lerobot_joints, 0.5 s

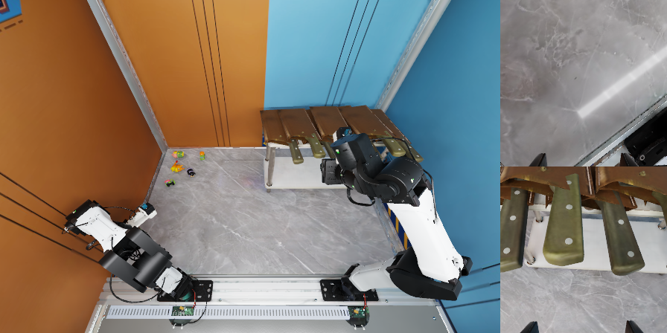R joints 40 80 121 -88 30 25, 263 -193 411, 76 -1 -64, 3 -100 5, 59. L joints 59 84 70 -88 18 94, 145 444 144, 16 -33 -93, -57 -80 18, 50. Camera -136 53 891, 64 1 -77, 0 -100 -1
{"right_j1.pos": 40.3, "right_j2.pos": 80.3, "right_j3.pos": 121.0, "right_j4.pos": -88.3, "right_j5.pos": 30.0, "right_j6.pos": 25.1, "right_grip.pos": 62, "left_j1.pos": 58.8, "left_j2.pos": 83.8, "left_j3.pos": 70.2, "left_j4.pos": -88.3, "left_j5.pos": 17.6, "left_j6.pos": 93.5, "left_grip.pos": 52}

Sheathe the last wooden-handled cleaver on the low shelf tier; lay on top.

{"right_j1.pos": 40.3, "right_j2.pos": 80.6, "right_j3.pos": 121.0, "right_j4.pos": -88.4, "right_j5.pos": 30.0, "right_j6.pos": 25.1, "right_grip.pos": 63, "left_j1.pos": 58.8, "left_j2.pos": 83.8, "left_j3.pos": 70.2, "left_j4.pos": -88.3, "left_j5.pos": 17.6, "left_j6.pos": 93.5, "left_grip.pos": 52}
